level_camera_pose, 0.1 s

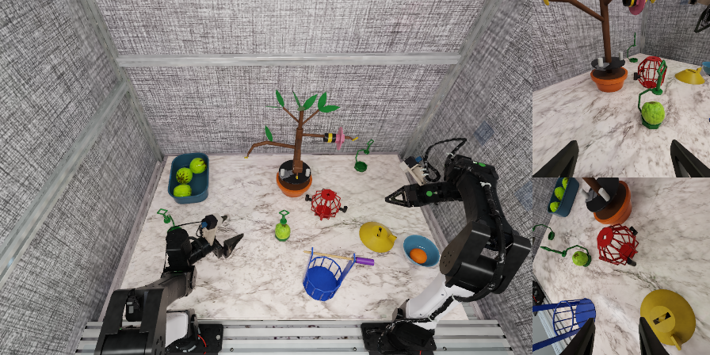R 395 671 473, -67 67 32, 73 52 44, 41. L -118 738 409, 74 13 66, 67 0 -74, 83. Camera 887, -1 77 64, 100 1 0
R599668368433567532573552544041 L471685352574513566567500426083

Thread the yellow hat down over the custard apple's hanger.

R602674363438574527570537561041 L471685352574513566567500426082
